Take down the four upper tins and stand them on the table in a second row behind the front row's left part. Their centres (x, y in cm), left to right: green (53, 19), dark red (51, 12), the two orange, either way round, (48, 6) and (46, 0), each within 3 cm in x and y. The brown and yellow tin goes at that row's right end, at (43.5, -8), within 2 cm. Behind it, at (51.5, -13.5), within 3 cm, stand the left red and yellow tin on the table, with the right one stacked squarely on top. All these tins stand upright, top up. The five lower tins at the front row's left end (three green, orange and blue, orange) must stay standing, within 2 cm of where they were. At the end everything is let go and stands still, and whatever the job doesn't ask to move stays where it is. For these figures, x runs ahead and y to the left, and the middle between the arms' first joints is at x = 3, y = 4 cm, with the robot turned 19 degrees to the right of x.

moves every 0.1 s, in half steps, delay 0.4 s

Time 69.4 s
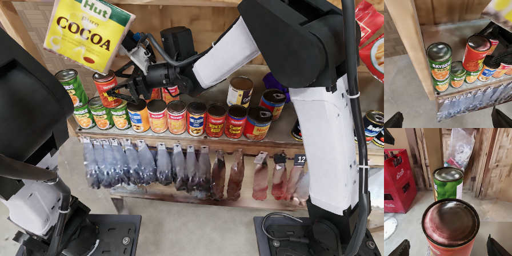C547 R448586366402517503504500600075 L416570337528547584595499469085

R484502502
R484502502
R490502504
R496502503
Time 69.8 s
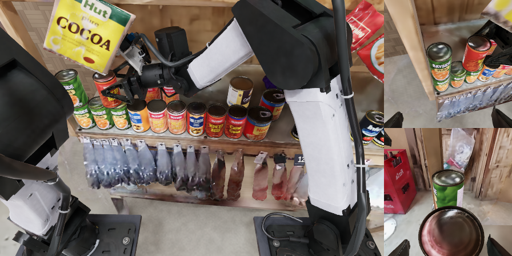C547 R445586367402517504504500600075 L416570337528547584595499469085

hold
hold
R500470502505500507467
R500440502510500511467
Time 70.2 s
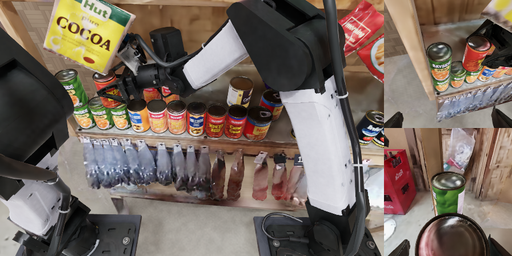C547 R442586367402517504504500600075 L416570337528547584595499469085

R500424502512500510485
R500408500512500512489
R494422513509504509489
R485438523507510507489
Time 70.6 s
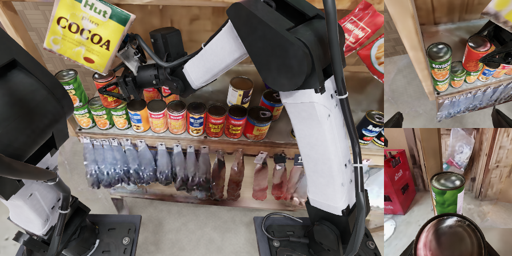C547 R442586367402517504504500600056 L416570337528547584595499469085

R475436544509518509490
R465440560510526511490
R459460575508532511490
R458486583503536508490
